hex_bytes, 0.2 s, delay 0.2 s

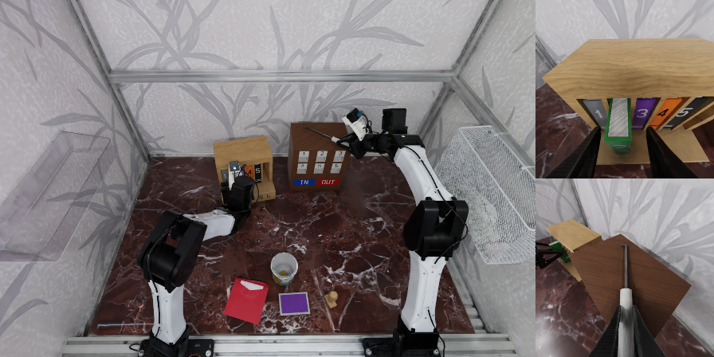R 250 643 700, -66 48 57, 63 -5 77, 16. L -114 764 627, -19 35 92, 98 0 20, 57. Camera 889, 0 77 64, 100 0 0

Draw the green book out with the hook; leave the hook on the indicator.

800800800800800800FF180780180A80080080064A
